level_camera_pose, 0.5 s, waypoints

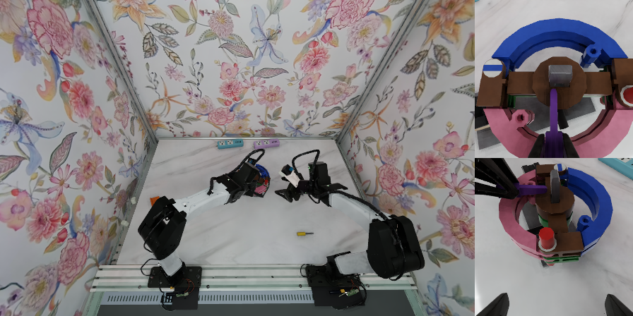R 197 757 460, -71 58 41, 50 -1 87, 77. L 49 759 474, 26 76 60, 92 0 -40, 12. Camera 892, 0 77 63, 100 0 0
R549689365429558541550499587077 L512690369526576560592500460012

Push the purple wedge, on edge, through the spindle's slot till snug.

L513691368528576559591500458000
